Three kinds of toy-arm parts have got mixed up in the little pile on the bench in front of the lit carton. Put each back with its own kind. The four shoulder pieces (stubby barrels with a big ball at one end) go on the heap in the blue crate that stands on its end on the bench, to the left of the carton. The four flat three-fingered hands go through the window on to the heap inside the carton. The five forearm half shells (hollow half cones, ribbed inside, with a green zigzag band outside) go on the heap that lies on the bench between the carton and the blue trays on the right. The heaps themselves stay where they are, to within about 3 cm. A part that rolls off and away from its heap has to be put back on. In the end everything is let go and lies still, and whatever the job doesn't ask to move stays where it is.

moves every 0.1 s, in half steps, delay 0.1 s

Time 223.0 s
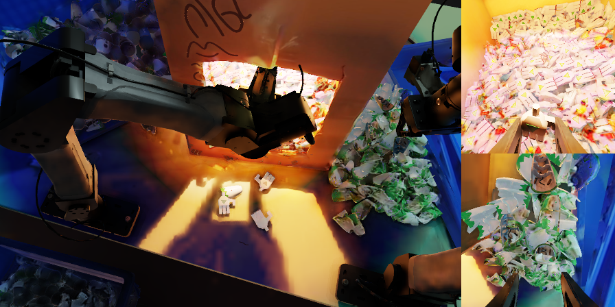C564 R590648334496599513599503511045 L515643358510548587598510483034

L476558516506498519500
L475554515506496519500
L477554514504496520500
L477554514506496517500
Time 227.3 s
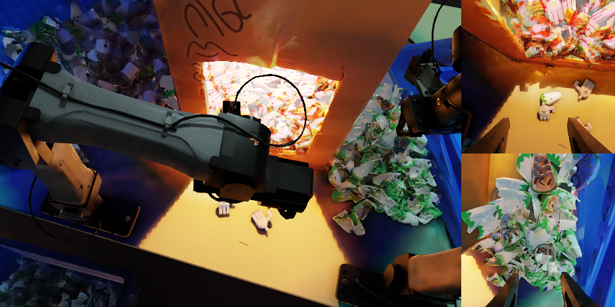C564 R590648334496599513599503511045 L497645312492589544600507503061

L506526429463476485500
L503532446473482490500
L497534461482486496500
L499528471489490497500
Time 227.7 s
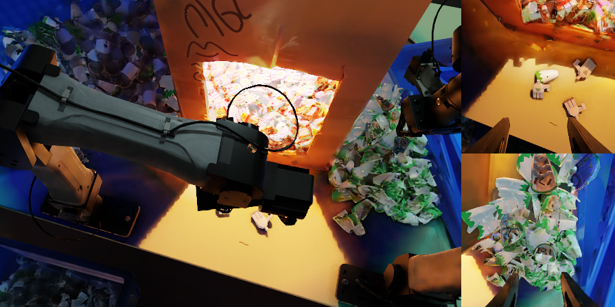C564 R590648334496599513599503511045 L499650305495595531599501513061

L501526477491492499500
L501524478492494501500
L499522479492494501500
L497520480492496501500
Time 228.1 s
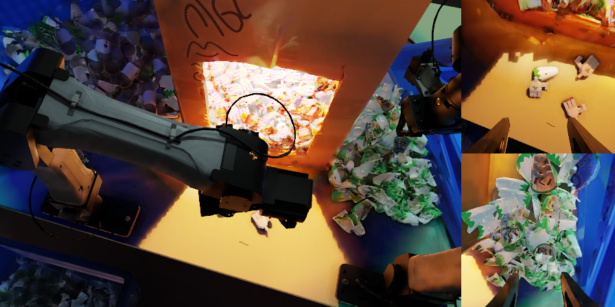C564 R590648334496599513599503511045 L500654303496596529599500515061

L498520482494496500500
L498520482494496500500
L498516482494496502500
L496508482494496502500
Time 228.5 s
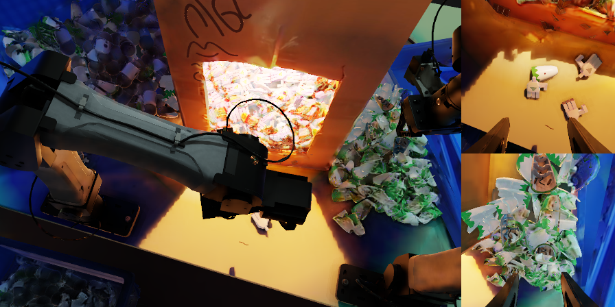C564 R590648334496599513599503511045 L500657303496596528599499516061

L496504482494496502500
L496502482494496500500
L498502482494498500500
L498502482494498500500
